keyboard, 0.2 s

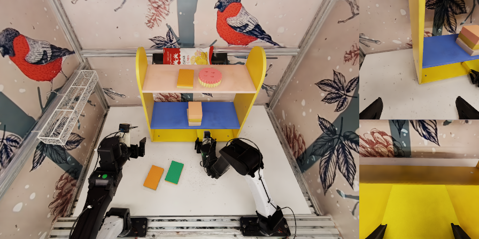R 140 869 575, 0 23 97, 100 0 0, 71. L -205 642 427, 19 37 91, 98 0 -20, 93. Camera 898, -1 77 64, 100 1 0

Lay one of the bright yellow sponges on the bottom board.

R> z23
